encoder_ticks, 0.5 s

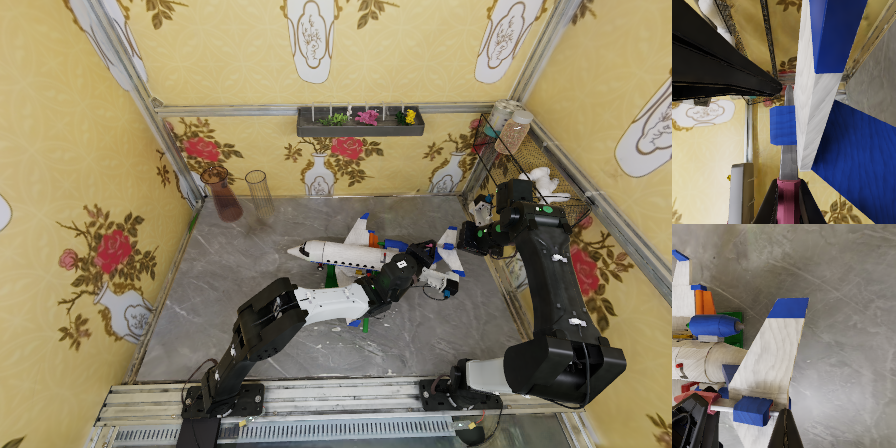R joints -11 80 87 -75 -15 4, 299 -319 262, 41 19 -89, -15 -95 -27, 0. L joints -66 124 88 33 -22 92, 310 -245 247, 71 -70 -3, 2 7 -100, 13. Camera -109 17 849, 64 -1 -77, -2 -100 0
1922,2957,3036,1191,1874,2090,0,1296,3460,3048,2424,1803,3097,13

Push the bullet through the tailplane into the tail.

1935,2959,3037,1190,1874,2099,0,1294,3459,3047,2428,1812,3091,0
